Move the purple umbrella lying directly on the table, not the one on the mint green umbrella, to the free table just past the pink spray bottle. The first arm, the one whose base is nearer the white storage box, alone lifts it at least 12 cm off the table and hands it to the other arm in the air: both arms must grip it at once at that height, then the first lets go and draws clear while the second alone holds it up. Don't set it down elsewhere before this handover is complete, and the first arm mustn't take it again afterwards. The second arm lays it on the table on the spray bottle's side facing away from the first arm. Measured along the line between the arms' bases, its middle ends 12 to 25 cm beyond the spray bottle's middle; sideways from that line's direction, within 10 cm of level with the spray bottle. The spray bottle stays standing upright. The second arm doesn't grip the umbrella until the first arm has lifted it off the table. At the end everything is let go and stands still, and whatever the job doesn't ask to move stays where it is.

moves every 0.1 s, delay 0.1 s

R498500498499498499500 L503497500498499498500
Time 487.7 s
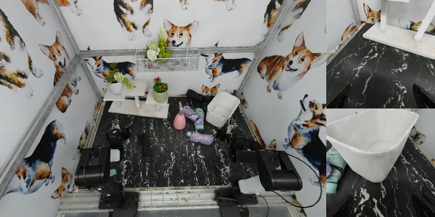C550 R598704382512541590599499487091 L424703382476539589596499527092

R497499496499496499500 L507494499496499495500
R493498491497491497500 L513486498492497490500
R490494487496486496500 L519476500490495485500
R488493485496483495500 L523474498487493482500
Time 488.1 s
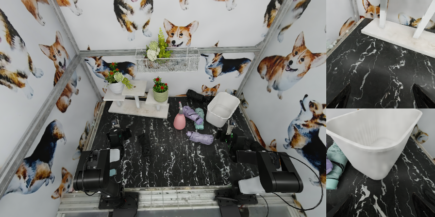C550 R597704380509543590600498491091 L426702382478545587596494527092

R486497484494481494500 L522482493482492481500
R483503484492480494500 L521493486478491480500
R482505484491479494500 L521496482476491480500
R483503485492479494500 L522493481476491480500
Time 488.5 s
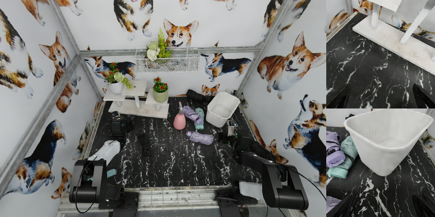C550 R595702376497547588600493507091 L434691384484557581592480533092

R484499488493479494500 L523488482478491479500
R484495491494478495500 L525487482478492479500
R483493493495478495500 L526490482477492479500
R484494493495478495500 L527494481476493479500
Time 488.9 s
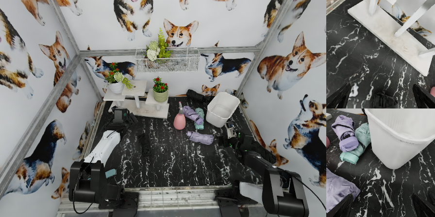C550 R592703372484554582596490525091 L442684384492571570584467543092

R483495492495478495500 L527493480476493479500
R485495492495478495500 L528491479476493479500
R485495492495478495500 L528488480477493479500
R485497492494478495500 L529487480477493479500
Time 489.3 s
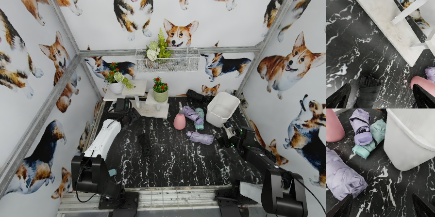C550 R589701370471560574588487546091 L451677383506584555572459555092

R485500492493478495500 L529487479477494479500
R485501492493478496500 L529486479477494479500
R486501491493478496500 L528486479477494480500
R486500491493479496500 L526487479479495482500
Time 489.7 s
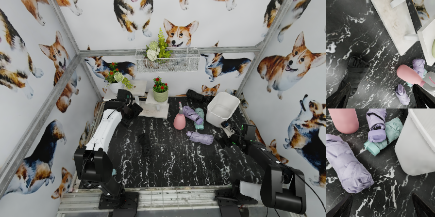C550 R586702370462566565578485560091 L457672382519588543561455565092

R486500491493479496500 L524489480480495483500
R486499491493479497500 L521491480483496486500
R487500491493479497500 L518492482484497488500
R487500490493480498500 L515493484486497490500
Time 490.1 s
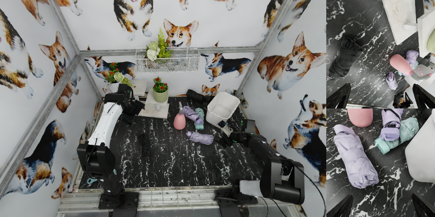C550 R584702369455572553566486574091 L463667380531589533551455574092

R487500490493481498500 L514493486488498491500
R486500489493481498500 L512495487489498492500
R485499490493481498500 L511495488490499493500
R485499490493481499500 L510495489491499494500
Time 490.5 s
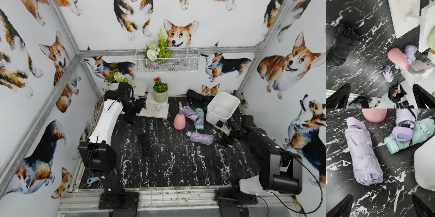C550 R583702368451577542552487584091 L467665379538589527545457578092

R486499489493482499500 L510495489491499494500
R486499489493483499500 L510495489491499494500
R486499488493483499500 L510494490491499494500
R489499490494487500500 L508496490493499496500
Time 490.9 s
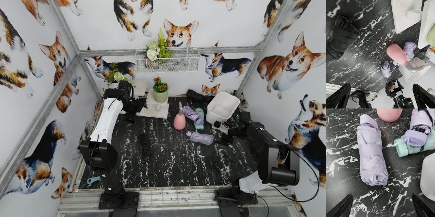C550 R580702368448580530538490592091 L469663378543587524542458580092

R492499490495492501500 L506498490494499497500
R494499491496495501500 L504500490494500498500
R495498493496497501500 L503500491495500499500
R495498494497497502500 L502500491495500499500
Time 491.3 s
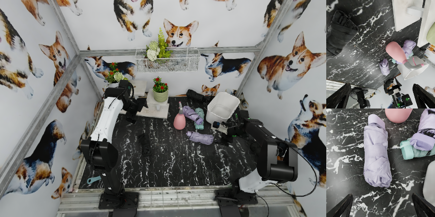C550 R579703367447581525531491595091 L470663378545587522540458582092

R495497495497498502500 L502500492496500499500
R496498496498498502500 L502500494497500499500
R496499497 L502500496
R497499499 L501499498
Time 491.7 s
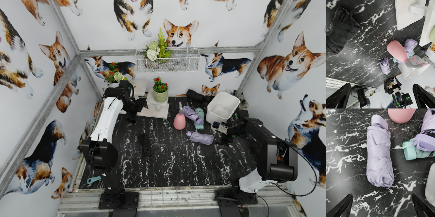C550 R579702366447582522529493595091 L470663377545587520540460583092

R498499500
R498499501
R499499501
hold
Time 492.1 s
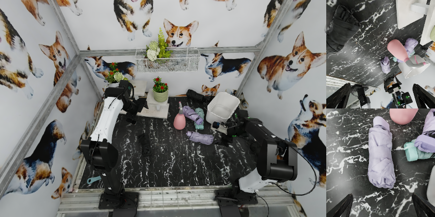C550 R578702366446581522529494596091 L471662376545587520540460583092

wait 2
R497510502500501499500
R493521503500502499500
R487531505
R487535504498503499500
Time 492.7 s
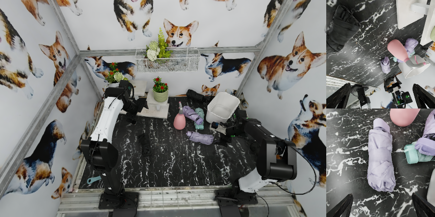C550 R575706366445581521527494596091 L471662376545587520540461583092

R489531507499504499500
R496520508501505498500
R498517508501505498500
R498516506501504498500
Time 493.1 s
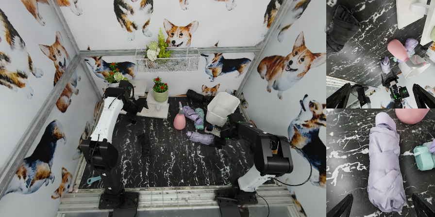C550 R571712367444580521528495596091 L471662376545587520540461583092

R498518504499503498500
R498518502498503497500
R499516502499503497500
R500514501499503497500
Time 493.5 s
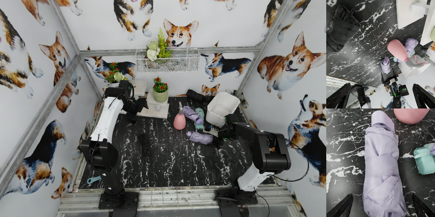C550 R569715369444580521528494596091 L471662376545587520540461583092

R500515500499503497500
R500515500499503497500
R501514499499503497500
R503511499499503497500
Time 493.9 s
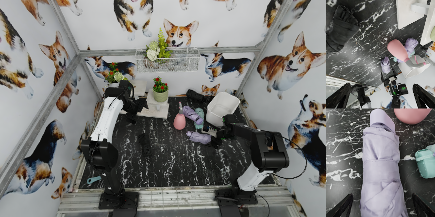C550 R567717370444580522528494596091 L471662376545587520540461583092

R505509499498503497500
R505508498498503497500
R505508497498503497500
R505507497498503497500
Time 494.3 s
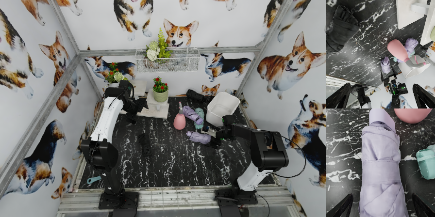C550 R567718370444580522529494596091 L471662376545587520540461583092

R504506497499502498500
R503504498
R502502500
hold
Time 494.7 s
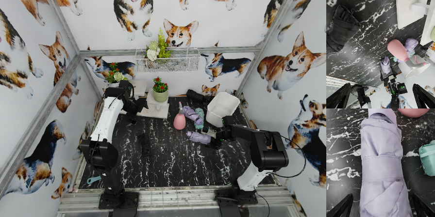C550 R568720369446581522530494595091 L471662376545587520540461583092

hold
hold
hold
R500500500500500500460
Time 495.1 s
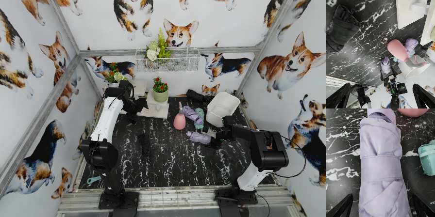C550 R568720369447582522531494595091 L471662376545587520540461583092

R500500499500500500460
R500500499500500500460
R500500499499500500460
R500500499499500500460
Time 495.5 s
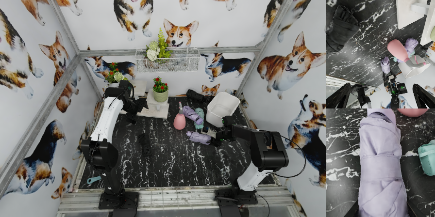C550 R568720369447582523531494595053 L471662376545587520540461583092

R500500499499500500460
R500500499499500500460
R499491499
R499483498
R494469496
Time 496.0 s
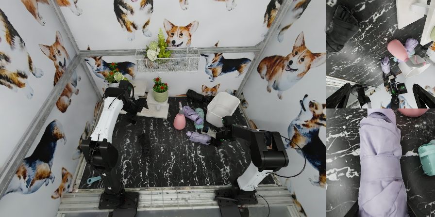C550 R568720369447582522531495595053 L471662376545587520540461583092

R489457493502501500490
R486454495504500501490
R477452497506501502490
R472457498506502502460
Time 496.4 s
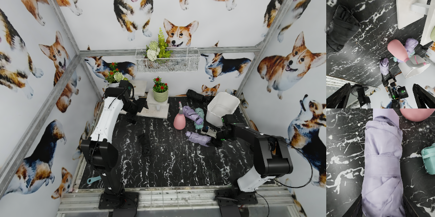C550 R566711366448583521531495595039 L471662376545587519540461583092

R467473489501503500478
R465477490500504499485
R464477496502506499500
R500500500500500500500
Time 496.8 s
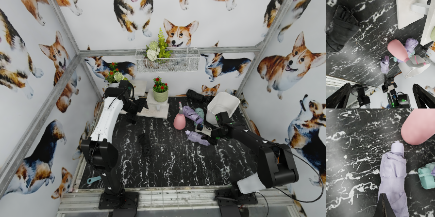C550 R555703362447582522530494595000 L471662376545587519540461583092

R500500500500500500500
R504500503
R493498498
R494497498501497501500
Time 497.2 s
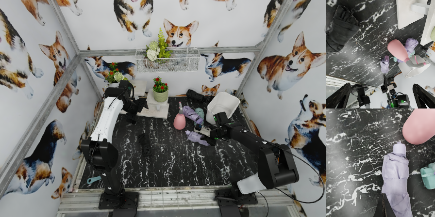C550 R554704362449583521532495595000 L471662376545587519540461583092

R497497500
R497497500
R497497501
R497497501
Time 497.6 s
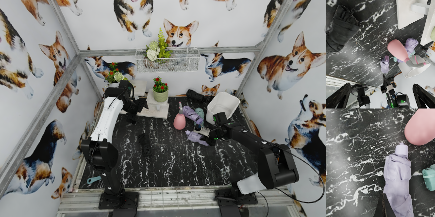C550 R554704362449583520531496595000 L471662376545587519540461583092

R502496502502500501540
R507496503501500501540
R517495504500501501540
R524495505500502502540
R526494505500503502540
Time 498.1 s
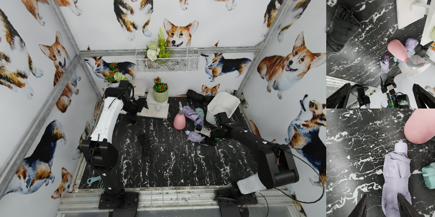C550 R557704362448583520532497595055 L471662376545587519540461583092

R522493505500501502526
R516493504500500502510
R513493504
R511496503499499501500
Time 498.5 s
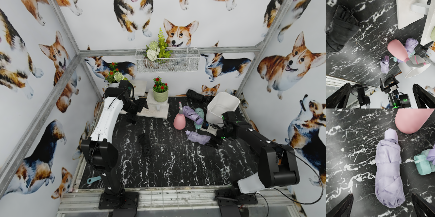C550 R565703363448583522536498593090 L471662376545587519540461583092

R510497502499500501500
R509497502
R508496502
R508496503500500501500
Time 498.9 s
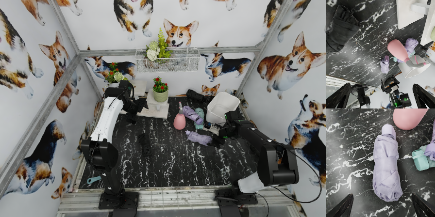C550 R567703363448583521536499593090 L471662376545587519540461583092

R508495504
R508496503500500502500
R508496503
R505496502
